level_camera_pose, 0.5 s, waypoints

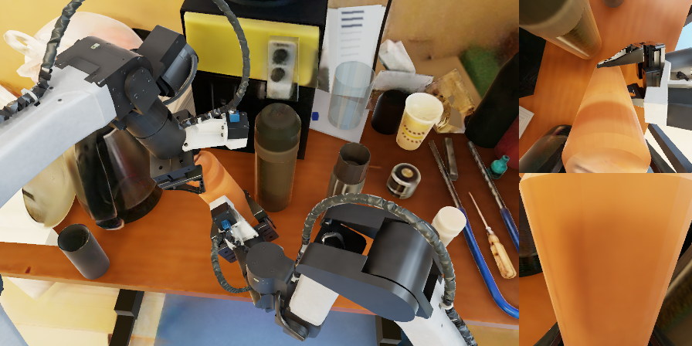R -42 651 403, -36 3 93, 86 -36 35, 61. L -93 530 390, 32 94 11, 17 6 -98, 62. Camera 735, 1 81 59, 100 -1 0
R490663351464503593586464535061 L477633347532594511517506402062

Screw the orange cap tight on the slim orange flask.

R490664351465505593586463535019 L478633348533594510429532437061
